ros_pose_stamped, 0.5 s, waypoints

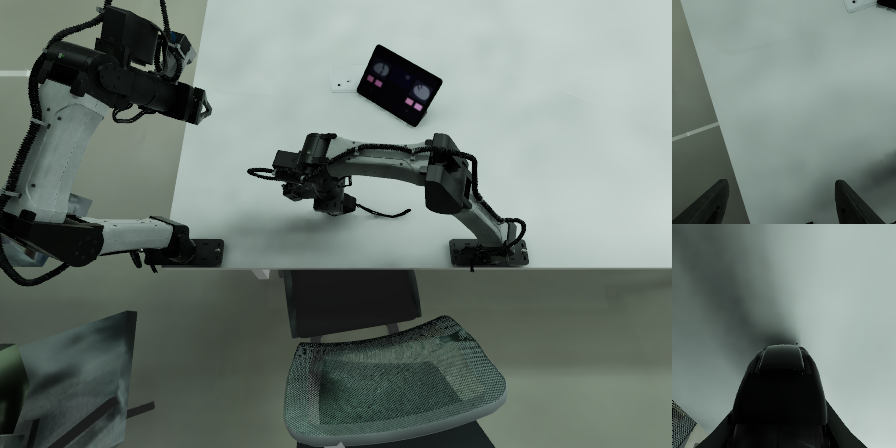R 121 6 66, 2 -15 -99, 100 -8 4, 43. L 254 309 285, 46 -16 -87, -34 -94 0, 76. Camera -205 2 856, 32 0 -95, 0 -100 0
right_pose: {position: {x: 0.1208, y: 0.0065, z: 0.0661}, orientation: {x: 0.735, y: 0.674, z: -0.042, w: 0.064}}
right_gripper: {position: 0.0432}
left_pose: {position: {x: 0.2544, y: 0.3093, z: 0.2849}, orientation: {x: 0.953, y: -0.168, z: 0.249, w: 0.042}}
left_gripper: {position: 0.0757}

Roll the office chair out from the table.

right_pose: {position: {x: 0.1208, y: 0.0235, z: 0.0557}, orientation: {x: 0.735, y: 0.675, z: -0.036, w: 0.055}}
right_gripper: {position: 0.0000}
left_pose: {position: {x: 0.2544, y: 0.3093, z: 0.2849}, orientation: {x: 0.953, y: -0.168, z: 0.248, w: 0.041}}
left_gripper: {position: 0.0754}
